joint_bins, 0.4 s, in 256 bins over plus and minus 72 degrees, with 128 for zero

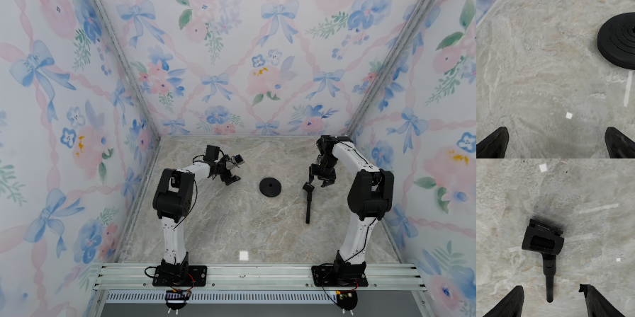R joints 2 117 100 -79 -4 15, 365 -283 90, -12 6 -99, -23 -97 -3, 60. L joints -14 117 75 -10 33 49, 457 98 59, 37 -66 -65, -92 -34 -17, 92. Camera -127 84 883, 63 0 -78, 0 -100 0

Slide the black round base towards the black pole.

128 131 131 125 128 129 163 126 146 151 104 148 149 255
